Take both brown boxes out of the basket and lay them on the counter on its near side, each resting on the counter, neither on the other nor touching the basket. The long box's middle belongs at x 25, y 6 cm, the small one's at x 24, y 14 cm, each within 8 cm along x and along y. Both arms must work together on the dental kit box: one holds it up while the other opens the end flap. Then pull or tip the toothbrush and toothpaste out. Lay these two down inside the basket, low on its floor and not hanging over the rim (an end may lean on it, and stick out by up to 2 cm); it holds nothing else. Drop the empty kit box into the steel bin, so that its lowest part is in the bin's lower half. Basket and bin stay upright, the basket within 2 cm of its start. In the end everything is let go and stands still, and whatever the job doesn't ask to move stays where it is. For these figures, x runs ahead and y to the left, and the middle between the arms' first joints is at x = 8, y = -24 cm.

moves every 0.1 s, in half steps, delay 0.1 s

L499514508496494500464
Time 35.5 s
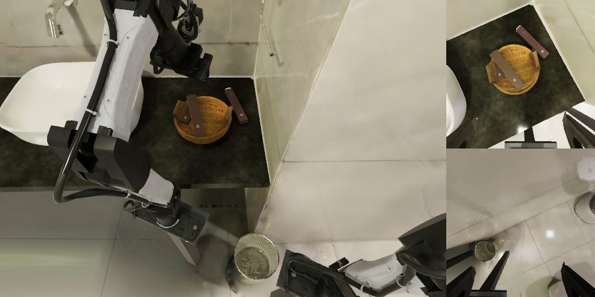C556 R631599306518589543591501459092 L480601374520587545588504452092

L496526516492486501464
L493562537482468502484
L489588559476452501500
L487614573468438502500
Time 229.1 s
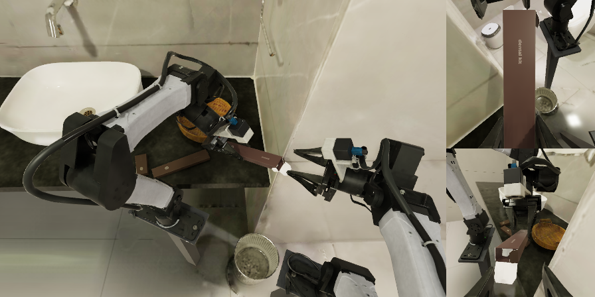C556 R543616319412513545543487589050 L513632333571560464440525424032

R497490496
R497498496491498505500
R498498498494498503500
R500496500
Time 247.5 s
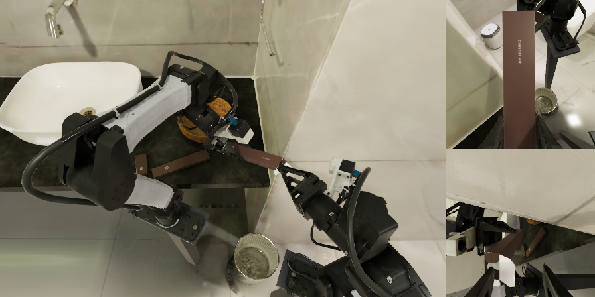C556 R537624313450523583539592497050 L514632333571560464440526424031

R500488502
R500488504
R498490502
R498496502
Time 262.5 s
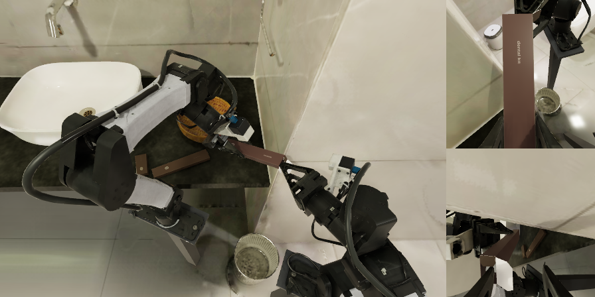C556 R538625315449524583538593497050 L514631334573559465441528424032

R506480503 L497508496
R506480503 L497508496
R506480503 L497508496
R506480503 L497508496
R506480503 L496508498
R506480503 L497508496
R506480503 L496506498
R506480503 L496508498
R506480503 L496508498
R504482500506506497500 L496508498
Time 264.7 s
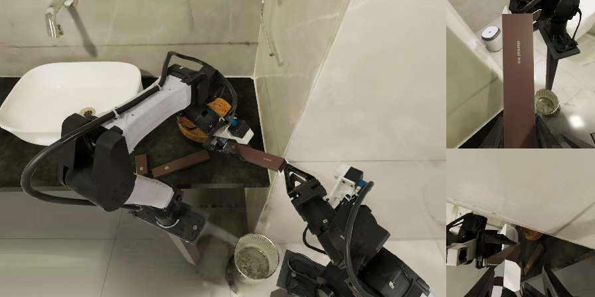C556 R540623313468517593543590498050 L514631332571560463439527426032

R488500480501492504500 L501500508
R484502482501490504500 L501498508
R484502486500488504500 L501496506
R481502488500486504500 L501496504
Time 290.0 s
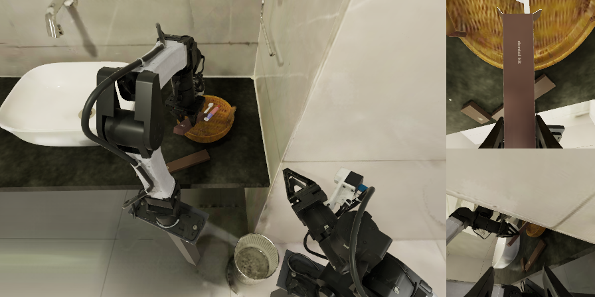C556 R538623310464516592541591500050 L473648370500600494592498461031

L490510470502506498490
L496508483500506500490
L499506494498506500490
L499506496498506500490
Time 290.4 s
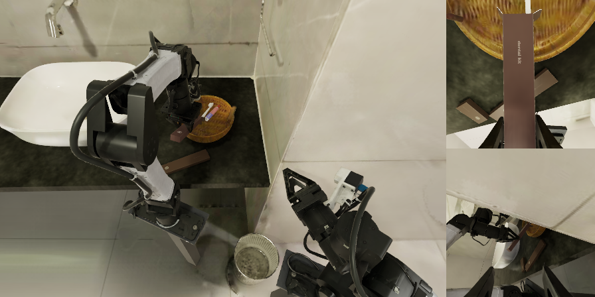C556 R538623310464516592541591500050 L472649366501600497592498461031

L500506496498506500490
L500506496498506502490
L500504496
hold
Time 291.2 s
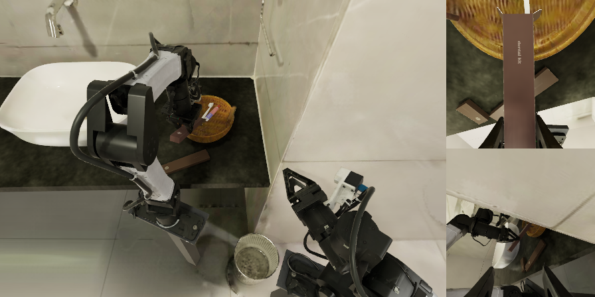C556 R538623310464516592541591500050 L472649366501600497591497459031

R520498504496504483500 L495504491
R539498511492510469500 L492506483500500500490
R564486518490514448500 L493504477502500498490
R578472520490514436500 L495500479506500499490
R587472515483510427500 L493502479506500499490
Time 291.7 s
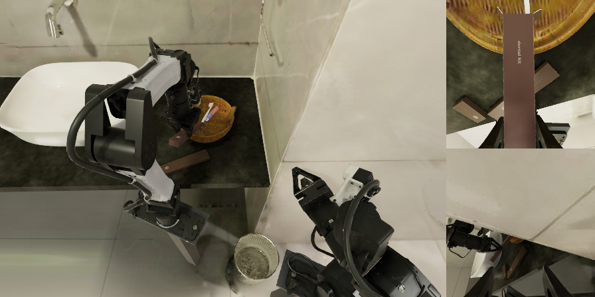C556 R547625313478530593556581486050 L471651362501600496591497459031

R586474509477504423500 L491504479
R591472499469498424500 L491504479504498499490
R596472492463494427500 L490504481
R601468478456490434500 L494500487
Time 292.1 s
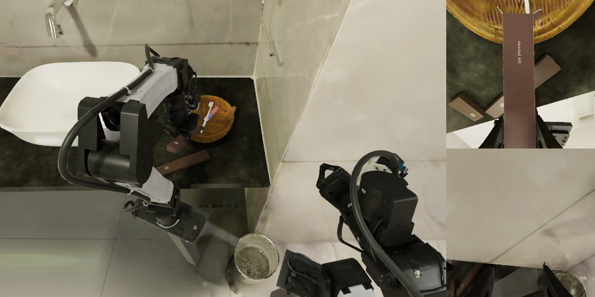C556 R568624313509556582580545461050 L470652358502600498591498458031

R601466468451484441500 L497500496
R601460452447478455500
R598456442446472465500
R589448432456468478500
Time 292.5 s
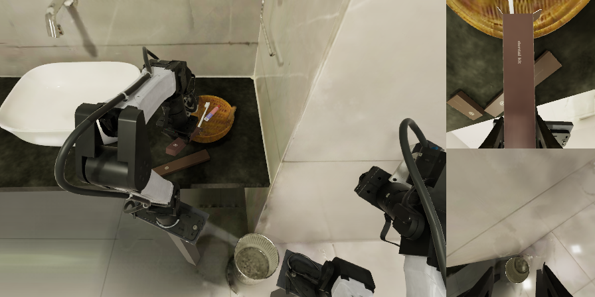C556 R586621304525576559583515446050 L470652357502600498591498458031

R581442429465464488500
R557446447479462491500
R540454469491462491500
R515466490499468490500
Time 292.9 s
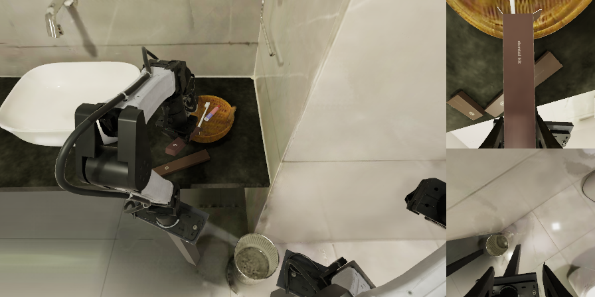C556 R600614291521589540585504447050 L469652357502600499591498459031

R504474502503476490500
R495480507505484493500
R495482505505490495500
R497484506504494497500
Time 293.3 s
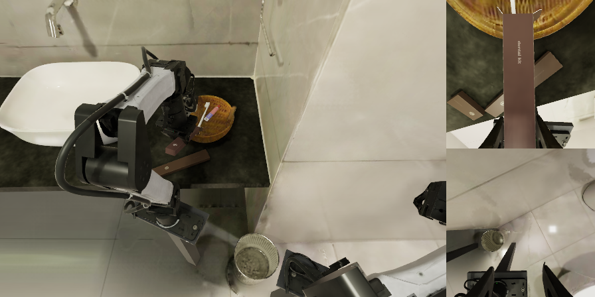C556 R602613290519589541590501456050 L469652357502600499591498459031

R497484506504496497500
R498488504
R498494502
hold
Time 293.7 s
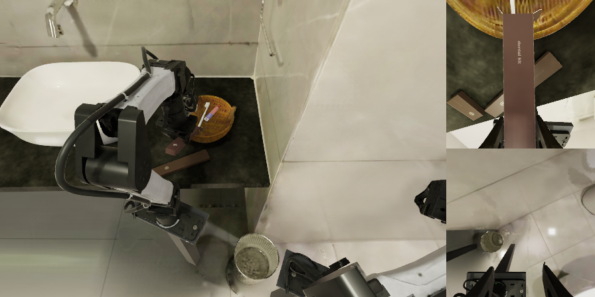C556 R602611290520588543591500458050 L469652357502600499591498459031

hold
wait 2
L500482502
L500464502
L500438502506500499490
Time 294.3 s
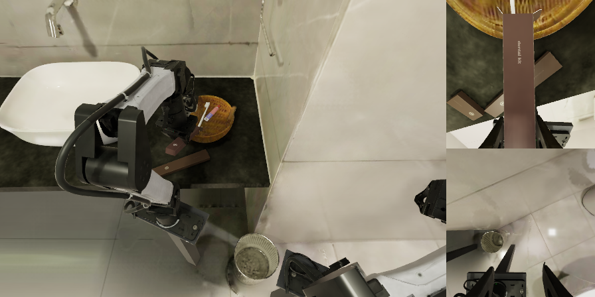C556 R602611291519588543591500459050 L469651356502600498591497459031

L499418506512500498490
L523422493517516496490
L549434480517532494490
L588464457511556493490
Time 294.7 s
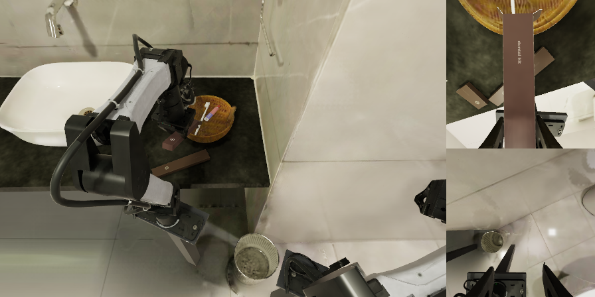C556 R602611291519588543591500459050 L471641354504600503589498454031

L614484444509570495490
L617502422502578498490
L605516404498576504490
L588526392495574509490
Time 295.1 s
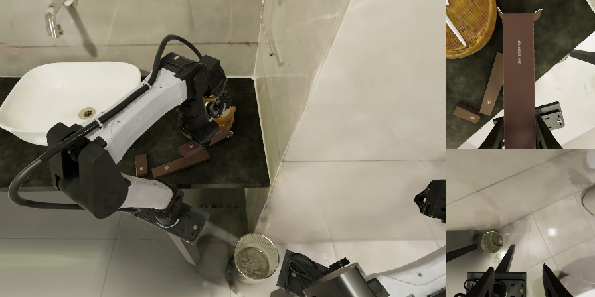C556 R602611291519588543591500459050 L490640341507600503557499418031

L579530385494572513490
L571534382496568518490
L569538384496566520490
L565562401496554530490
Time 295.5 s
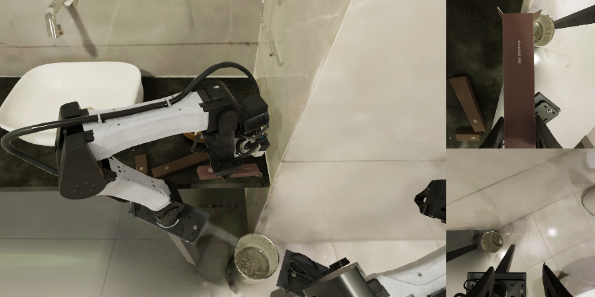C556 R602611291519588543591500459050 L503644320502600497513497401031

L563580415500544536490
L560608439501530544490
L560624457504520547490
L553634482505510543490
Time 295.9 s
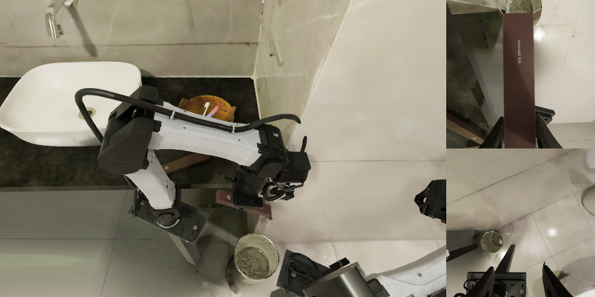C556 R602611291519588543591500459050 L511659309480598496491494401031

L545640495507506539490
L532642506508500535490
L527646511508500533490
L529642508508500531490
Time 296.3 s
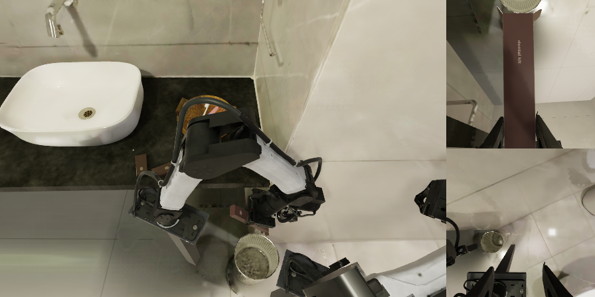C556 R602611291519588543591500459050 L518687308455589497490491401031

L538638503506500529490
L551630492507502523490
L556624485507502521490
L555618477507504523490
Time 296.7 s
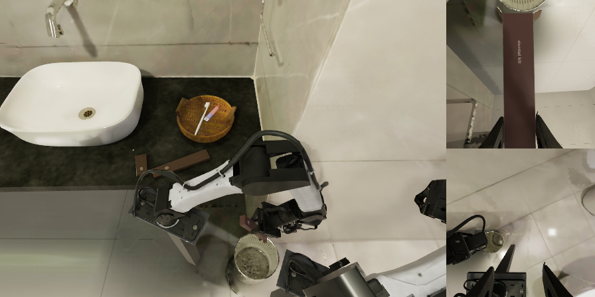C556 R602611291519588543591500459050 L526710308443582497491490401031

L552618470507504523490
L539598475508504517490
L527576481506502513490
L512540487505500509490
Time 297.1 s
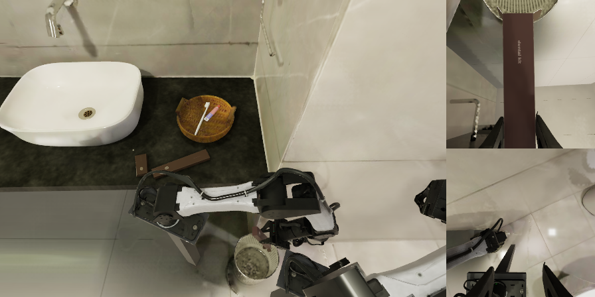C556 R602611291519588543591500459050 L533725304435576500489491401031

L505522493505500505490
L495510493505500505490
L493510493503500504490
L491510495503500504490
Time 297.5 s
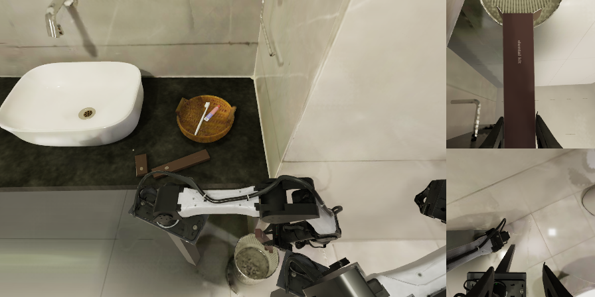C556 R602611291519588543591500459050 L535728304435576501489491401031

L491510495503500504490
L491510495503500504490
L492506497
hold
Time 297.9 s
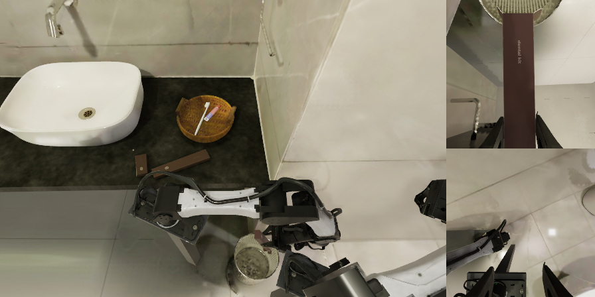C556 R602611291519588543591500459050 L534729303433574501489492401031

hold
hold
hold
hold
L500500502500500500523
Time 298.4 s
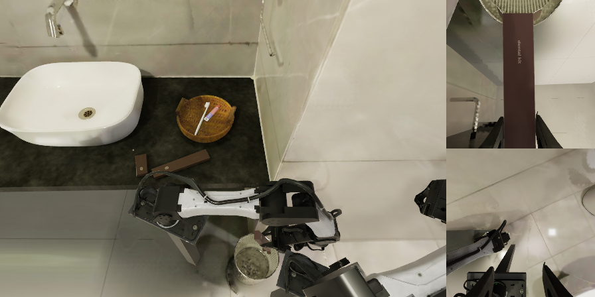C556 R602611291519588543591500459050 L534729303433574502489492401031

L500500500500500500523
L500500500500500500515
hold
hold
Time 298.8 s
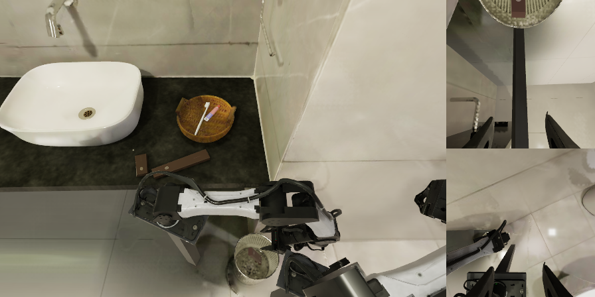C556 R602611291519588543591500459050 L534729303433574502489492401053

hold
hold
hold
L490484503499500488500
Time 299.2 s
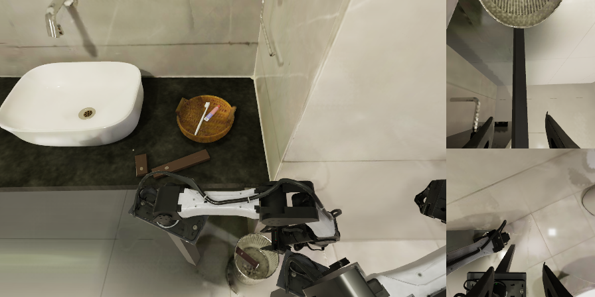C556 R602611291519588543591500459050 L534729303433574502489492401053

L479470503499500476500
L467438506499500462500
L479410507499500445500
L477398509497498441500
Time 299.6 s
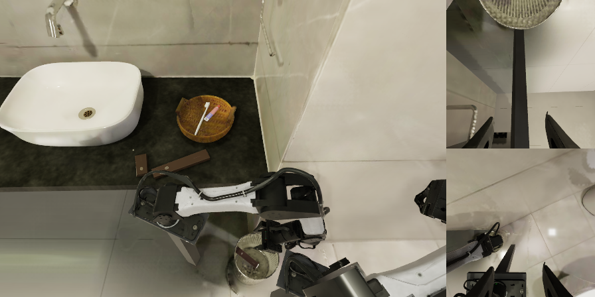C556 R602611291519588543591500459050 L527728303444583501488493401053

L466402512497498443500
L454412512499500445500
L450418514498500447500
L458428513500500452500
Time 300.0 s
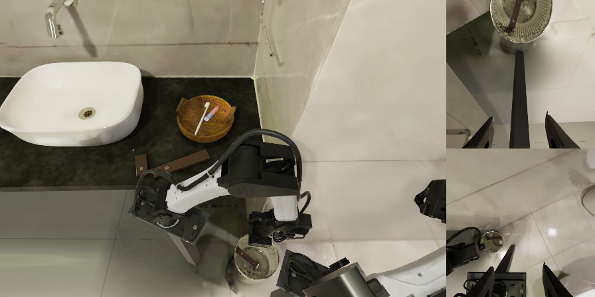C556 R602611291519588543591500459050 L521714304475597499487496401053

L466436514499500458500
L480460512501500474500
L491478511502500486500
L501492508501502492500
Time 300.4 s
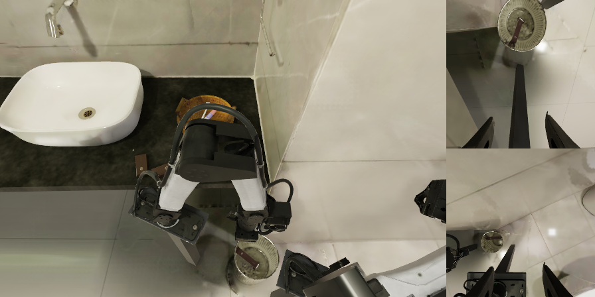C556 R602611291520588543591500459050 L515705305494600498487497401053

L501492508501502494500
L503492506501502492500
L503492506501502492500
L501492504
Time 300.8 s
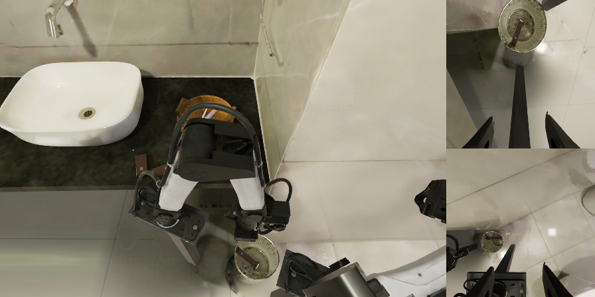C556 R602611291520588543591500459050 L515705305495600498487497401053

L501496504
hold
hold
hold
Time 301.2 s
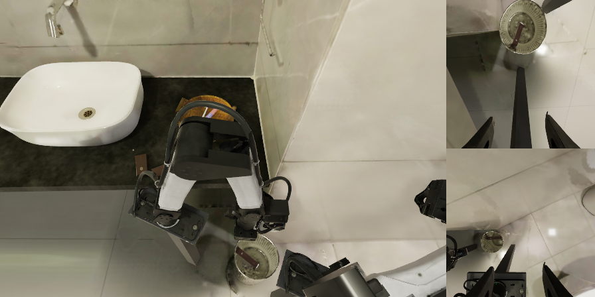C556 R602611291520588543591500459050 L515705306497600498486498401053

hold
hold
hold
hold
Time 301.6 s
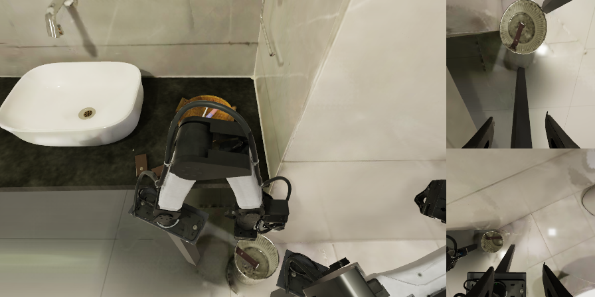C556 R602611291520588543591500459050 L515705306497600498486498401053

hold
hold
hold
hold
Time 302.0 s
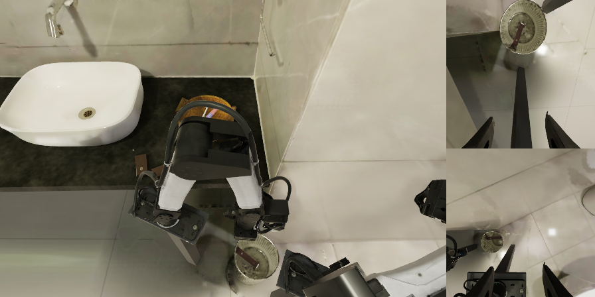C556 R602611291520588543591500459050 L515705306497600498486498401053

hold
hold
hold
hold
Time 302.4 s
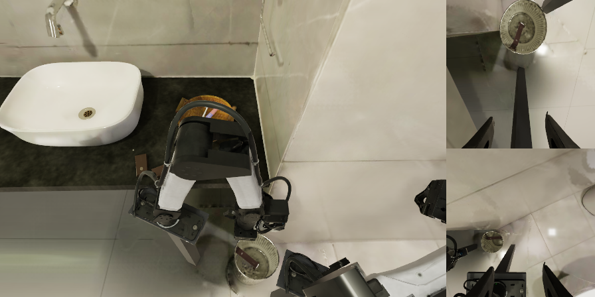C556 R602611291520588543591500459050 L515705306497600498486498401053

done
